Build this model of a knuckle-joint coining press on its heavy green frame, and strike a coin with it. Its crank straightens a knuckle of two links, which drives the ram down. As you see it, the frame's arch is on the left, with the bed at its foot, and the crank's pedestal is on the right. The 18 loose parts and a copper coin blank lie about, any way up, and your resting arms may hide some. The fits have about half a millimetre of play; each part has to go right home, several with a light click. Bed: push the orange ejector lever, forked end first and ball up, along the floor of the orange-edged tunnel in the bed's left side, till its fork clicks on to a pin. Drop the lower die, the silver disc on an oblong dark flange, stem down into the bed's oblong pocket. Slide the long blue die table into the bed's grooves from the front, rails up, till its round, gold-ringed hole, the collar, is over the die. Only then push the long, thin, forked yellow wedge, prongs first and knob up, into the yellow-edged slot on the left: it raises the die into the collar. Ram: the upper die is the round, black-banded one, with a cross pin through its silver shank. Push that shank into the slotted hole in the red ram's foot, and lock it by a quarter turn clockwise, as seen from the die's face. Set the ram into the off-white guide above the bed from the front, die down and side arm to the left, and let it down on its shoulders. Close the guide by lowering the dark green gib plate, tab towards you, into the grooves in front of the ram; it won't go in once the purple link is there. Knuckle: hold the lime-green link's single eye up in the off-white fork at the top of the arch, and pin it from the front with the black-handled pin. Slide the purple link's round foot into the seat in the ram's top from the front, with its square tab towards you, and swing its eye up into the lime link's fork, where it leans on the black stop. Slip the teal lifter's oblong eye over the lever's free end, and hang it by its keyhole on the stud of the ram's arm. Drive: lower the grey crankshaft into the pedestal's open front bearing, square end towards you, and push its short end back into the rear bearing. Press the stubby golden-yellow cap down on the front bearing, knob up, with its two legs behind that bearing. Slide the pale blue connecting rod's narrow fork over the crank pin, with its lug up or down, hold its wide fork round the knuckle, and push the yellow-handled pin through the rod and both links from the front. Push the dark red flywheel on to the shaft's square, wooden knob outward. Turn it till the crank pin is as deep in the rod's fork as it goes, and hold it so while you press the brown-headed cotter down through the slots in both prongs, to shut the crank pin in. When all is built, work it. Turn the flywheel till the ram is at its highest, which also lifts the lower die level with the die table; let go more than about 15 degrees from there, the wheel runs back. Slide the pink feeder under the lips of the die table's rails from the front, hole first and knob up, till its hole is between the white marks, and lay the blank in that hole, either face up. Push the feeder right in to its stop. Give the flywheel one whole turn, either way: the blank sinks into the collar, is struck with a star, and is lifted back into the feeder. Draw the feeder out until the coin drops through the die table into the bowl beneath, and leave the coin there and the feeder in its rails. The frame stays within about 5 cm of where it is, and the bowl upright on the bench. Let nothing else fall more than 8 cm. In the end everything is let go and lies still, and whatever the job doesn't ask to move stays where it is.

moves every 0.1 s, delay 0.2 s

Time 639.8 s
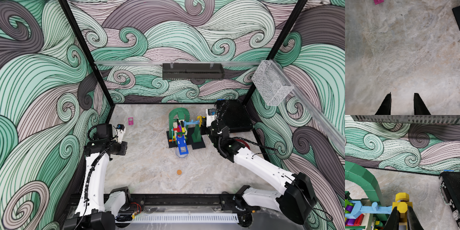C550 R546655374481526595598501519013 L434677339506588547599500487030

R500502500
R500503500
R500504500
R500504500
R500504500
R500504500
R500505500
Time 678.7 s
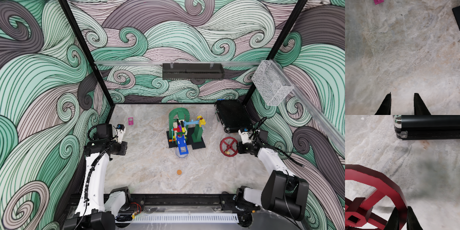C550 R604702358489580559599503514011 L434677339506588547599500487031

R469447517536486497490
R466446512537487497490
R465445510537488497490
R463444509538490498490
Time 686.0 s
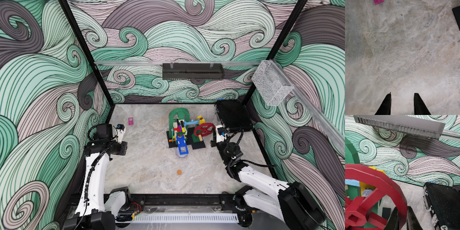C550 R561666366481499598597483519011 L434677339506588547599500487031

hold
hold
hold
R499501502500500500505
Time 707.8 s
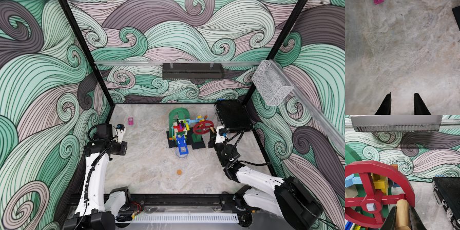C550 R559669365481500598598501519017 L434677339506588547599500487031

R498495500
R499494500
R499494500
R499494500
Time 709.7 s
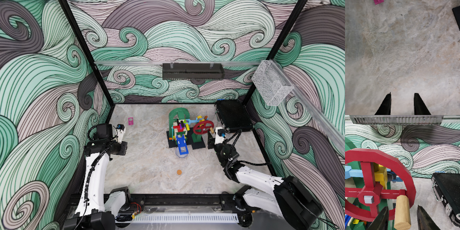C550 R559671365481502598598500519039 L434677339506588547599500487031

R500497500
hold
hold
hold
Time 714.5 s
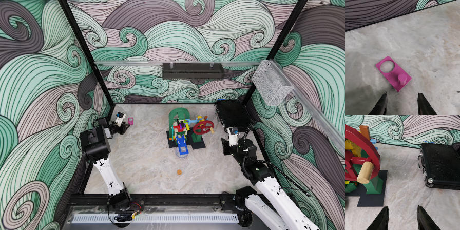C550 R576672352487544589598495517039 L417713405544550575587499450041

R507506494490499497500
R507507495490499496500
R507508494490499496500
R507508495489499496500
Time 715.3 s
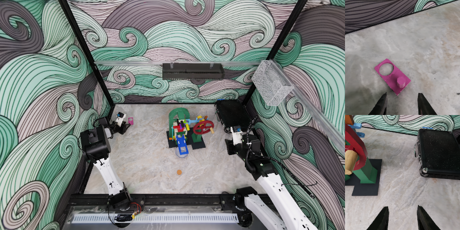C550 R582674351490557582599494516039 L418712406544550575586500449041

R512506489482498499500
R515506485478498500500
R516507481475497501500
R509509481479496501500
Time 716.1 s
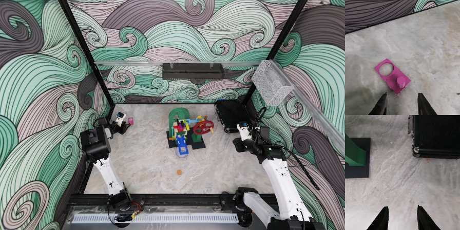C550 R592675348493579561599497515039 L418712406544550575586500449041

R503505486489499500500
R500503485490498501500
R500501484491499501500
R500501484491499502500
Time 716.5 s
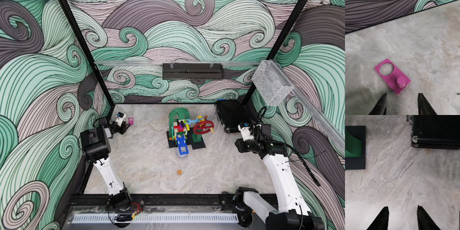C550 R595676346494584555599498514039 L418712406544550575586500449041

R499501483491499503500
R499502486492499502500
R497502489493499502500
R496503491494498501500
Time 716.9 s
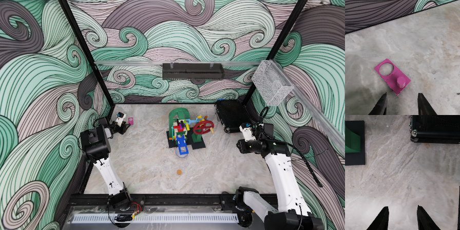C550 R596675343494586551599499513039 L418712406544550575586500449041

R496502492495498501500
R497502493495498501500
R497501494496498501500
R497501495497499501500
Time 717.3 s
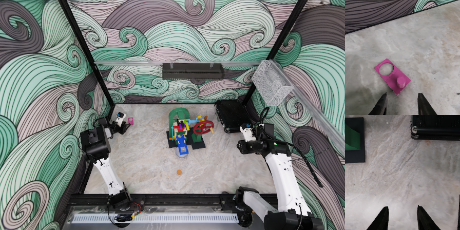C550 R596676342494587549599500513039 L418712406544550575586500449041

R498501496
R499501498
hold
hold
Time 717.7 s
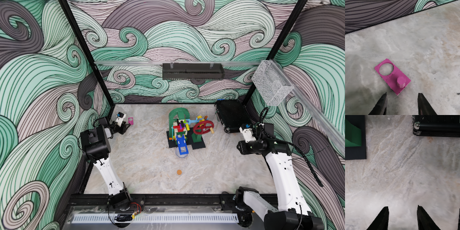C550 R596676341492588547599501514039 L418712406544550575586500449041

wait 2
L502504504
L504506508
L505508511501500500500
L504506513
L501501513503499500500
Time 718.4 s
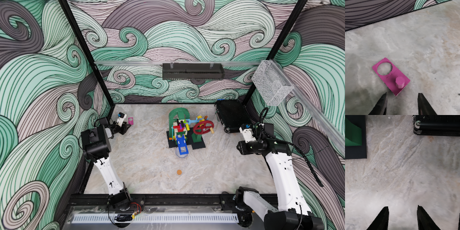C550 R596676341492588547599501514039 L419715406545551573586499448041

L500498513503499500500
L500496512503499500500
L500496511503499500500
L501497510
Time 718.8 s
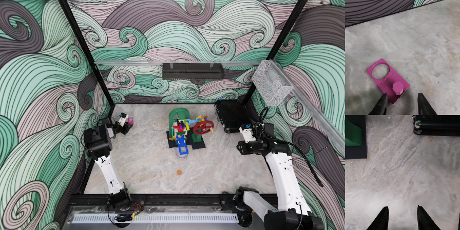C550 R596676341492588547599501514039 L420717409545551573586499448041

L500498509
L500498509
L500497508
L499496507
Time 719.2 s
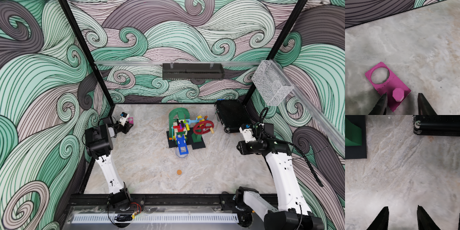C550 R596676341492588547599501514039 L421718410545551573586499448041

L498496506
L497495506
L497495505
L498495505
L498496504
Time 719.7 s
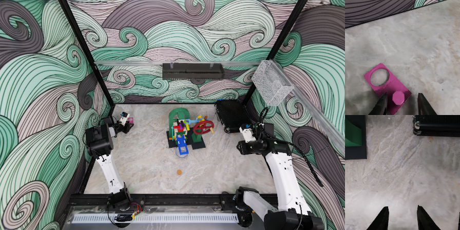C550 R596676341492588547599501514039 L421718411545550574586499448041

L499497503
hold
hold
hold
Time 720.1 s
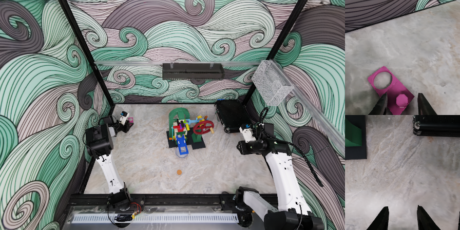C550 R596676341492588547599501514039 L421717412544549575586500449041

hold
L500501499500500500460
L500501499500500500460
L500501499500500500480
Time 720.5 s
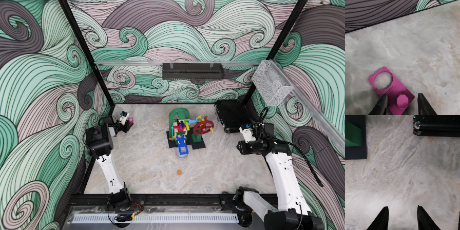C550 R596676341492588547599501514039 L421717412544549575586500449020

L500501499500500500489
L500501499500500500489
L500501499500500500489
hold
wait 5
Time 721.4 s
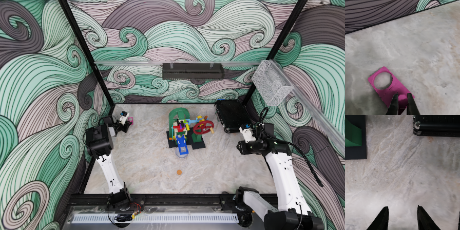C550 R596676341492588547599501514039 L421717412544549575586500449013

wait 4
L500499499
L500496499
L500492499
L500488499
L504471497498500499490
L507455494
L517437487496499498490
L526425482496499498490
L536428472493499497490
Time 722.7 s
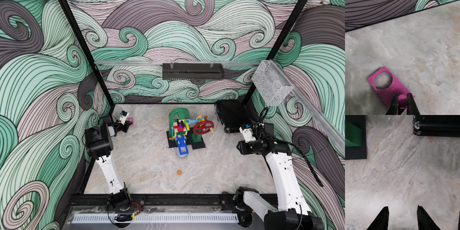C550 R596676341492588547599501514039 L422711410545551574586497450013

L542440463490498496490
L539461460488497496490
L535474461487497496490
L530480464488497497490
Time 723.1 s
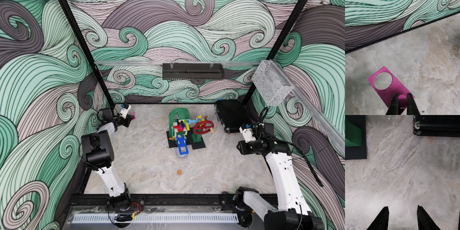C550 R596676341492588547599501514039 L435689403546552572586495449013

L519486474491497498490
L520485474492497498490
L524484472493497498490
L531482467492498499490
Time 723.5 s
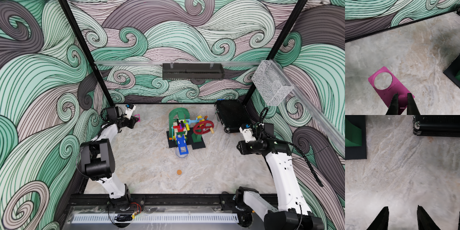C550 R596676341492588547599501514039 L443685395547557567586488451013

L524481474495498499490
L523483476496498499490
L523488473495497499490
L528491468493497500490
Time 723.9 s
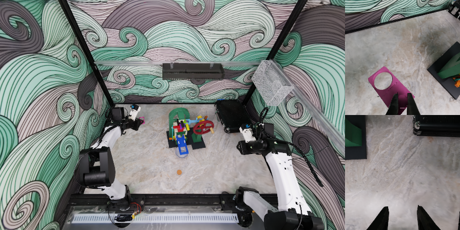C550 R596676341492588547599501514039 L453682388548560564586484451013

L534488466494498500490
L533487467495498500490
L522491474496497500490
L519494476496496501490
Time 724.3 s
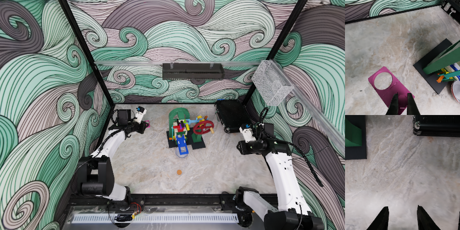C550 R596676341492588547599501514039 L464680379548564560585481451013

L519496475496496501490
L523495472497496501490
L524494472498496501490
L521494474499495501490
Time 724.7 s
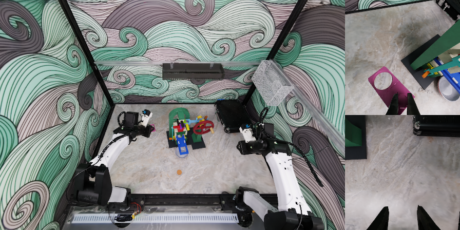C550 R596676341492588547599501514039 L473681371548567556585479452013

L520495475499495502490
L518495474500495502490
L518495474501494502490
L515495475502494502490
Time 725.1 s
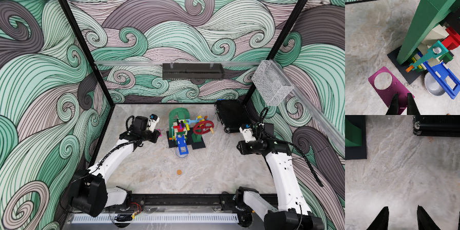C550 R596676341492588547599501514039 L483681362547569555585480452013

L513495476503493502490
L510494480504493502490
L508493482505493501490
L506492486505493501490
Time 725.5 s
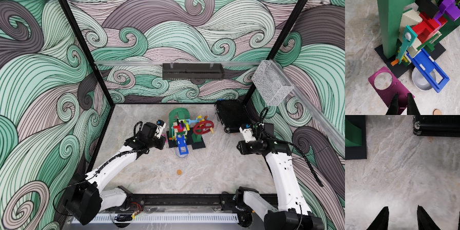C550 R596676341492588547599501514039 L491682353545570555586482453013

L505491488506493500490
L505490490506493499490
L505490490507494499490
L505489492508494498490
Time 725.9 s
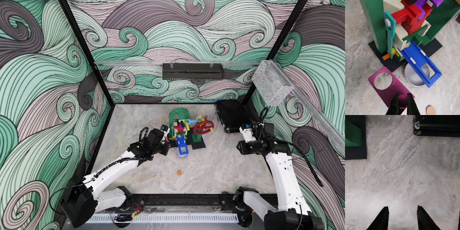C550 R596676341492588547599501514039 L495683347543570557587484454013

L505488492508494498490
L505487493508494498490
L505487494508495497490
L506487494508495497490
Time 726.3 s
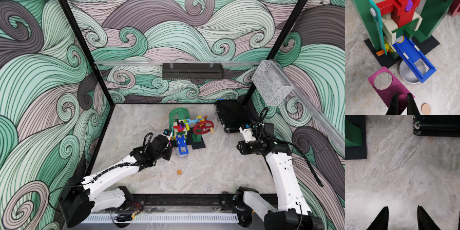C550 R596676341492588547599501514039 L498684342541569560588487454013

L505488494508495497490
L507488493509495497490
L507488494509496497490
L507488494509496496490
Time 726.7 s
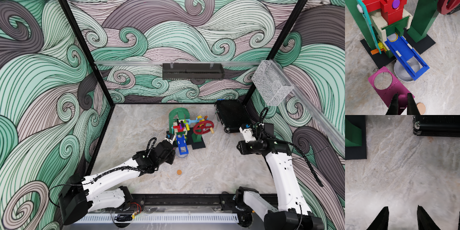C550 R596676341492588547599501514039 L502684338541566562588489454013

L507488495509496496490
L508489495508496496490
L508490495508496496490
L509492496508496497490
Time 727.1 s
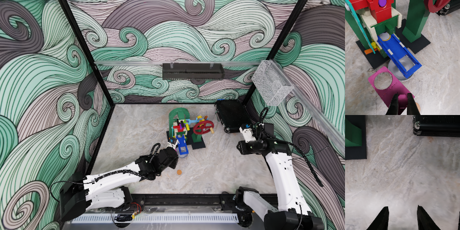C550 R596676341492588547599501514039 L506685334543563565587490452013

L509495495507497497490
L509495495507497498490
L509495496507497497490
L509495496507498497490
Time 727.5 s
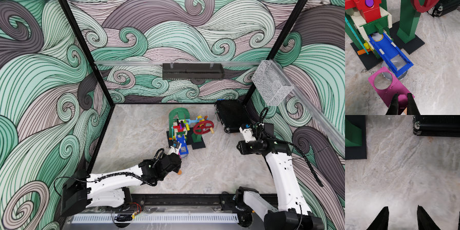C550 R596676341492588547599501514039 L510686330544560567587492451013

L509496496507498498490
L510496496507498498490
L511496496507498498490
L510497496506499497490
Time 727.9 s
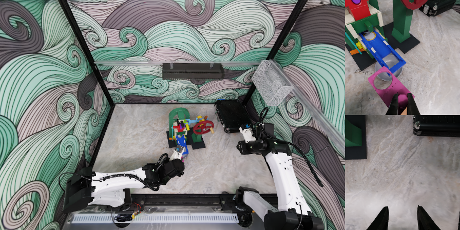C550 R596676341492588547599501514039 L514688327545558568585494448013

L509498497506499497490
L509498497506499497490
L510498497506499498490
L511499497506499498490
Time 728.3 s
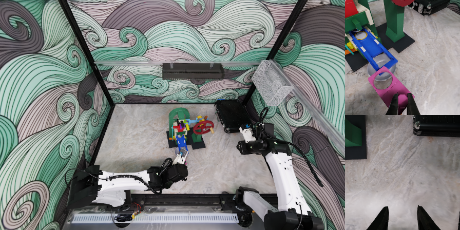C550 R596676341492588547599501514039 L518690324547556568584495446013

L510500498506499498490
L506497500506499498490
L505497502506499498490
L505496503506499498490
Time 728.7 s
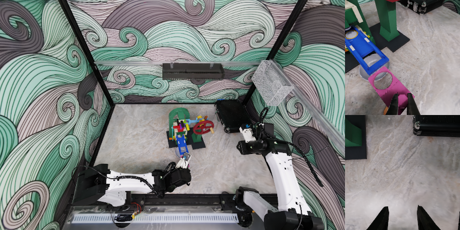C550 R596676341492588547599501514039 L522693322548554569583497444013

L505497503505499499490
L503498505505500500490
L501497508505499499490
L500497510505499500490
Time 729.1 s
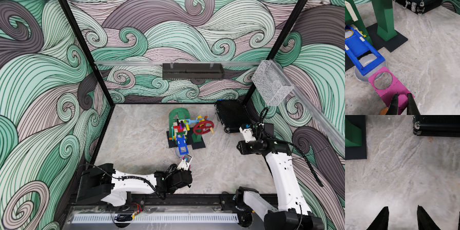C550 R596676341492588547599501514039 L523695322549553569582497443013

L500496510504499500490
L499494509504499500490
L499493507504499499490
L499494505503499499490
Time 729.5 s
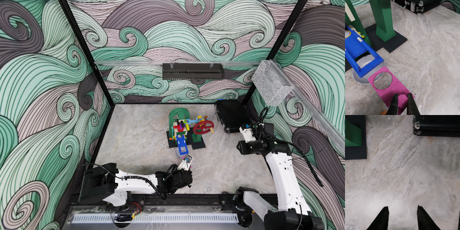C550 R596676341492588547599501514039 L524696323549552570582498443013

L498494505
L498494505
L498495504
L498495503
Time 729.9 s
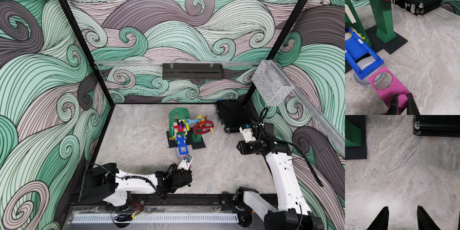C550 R596676341492588547599501514039 L524696323550551570582499443013

L499496503
L499496502
L499496502
L499497501
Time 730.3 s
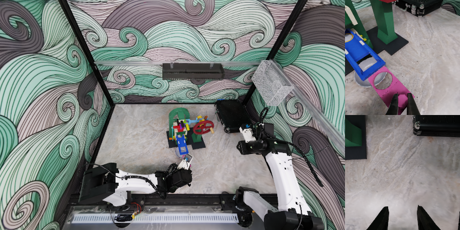C550 R596676341492588547599501514039 L524695324549550571582500443013

L500497500
L500498500
hold
hold
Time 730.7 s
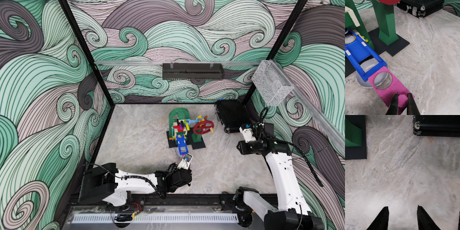C550 R596676341492588547599501514039 L523695324549550572583500444013

hold
L500501502
L500502504499501500490
L500503507498501500490
L500505506497501500490
L501506504497502500490
L503507503496503500490
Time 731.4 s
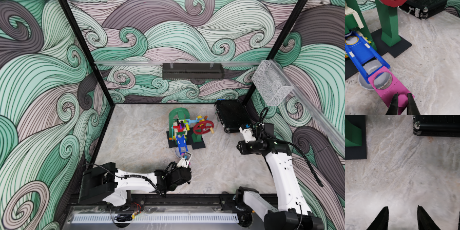C550 R596676341492588547599501514039 L522694327548550573584499445013

L503507501497503500490
L503507499497503501490
L504506496498503501490
L504507496498503501490
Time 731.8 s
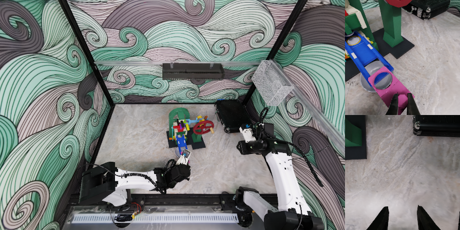C550 R596676341492588547599501514039 L522695329548550572584498446013

L503506497498503501490
L503506497498503501490
L503506497498502501490
L501506498
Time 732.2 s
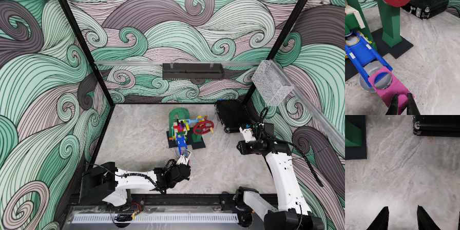C550 R596676341492588547599501514039 L523695328549551571583497444013

L501504499
L500502500
hold
hold
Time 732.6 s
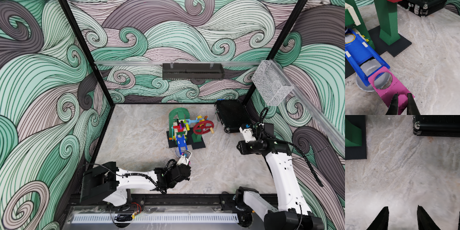C550 R596676341492588547599501514039 L523696328550552570582497443013

hold
L500501500
L499502501
L499503501
L499503501
L500503501
L500502501
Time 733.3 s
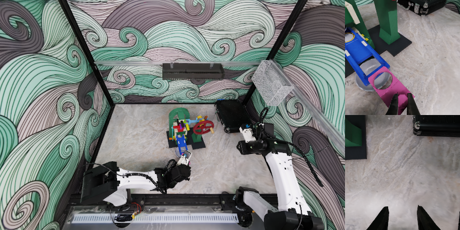C550 R596676341492588547599501514039 L523697328549552570582497443013

L500502502501500500490
L499502503
L498501504
L498501505502500501490
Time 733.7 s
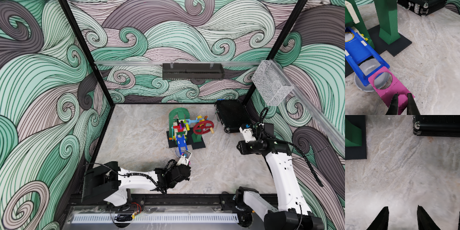C550 R596676341492588547599501514039 L523697328550551570583497444013

L498502504
L499501504
L499501504
L499501504502501501490
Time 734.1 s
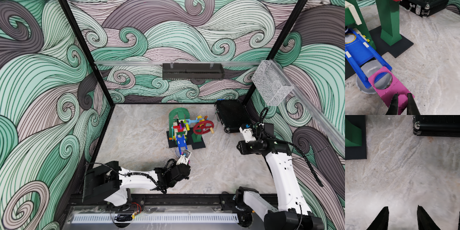C550 R596676341492588547599501514039 L523697330549550571583497444013

L499501502
hold
hold
hold
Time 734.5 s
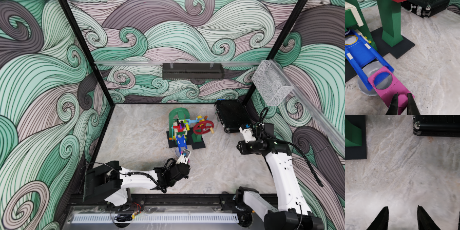C550 R596676341492588547599501514039 L522698331549550571583498444013

hold
L500500503500500501509
L500500505
L499500506501500500500
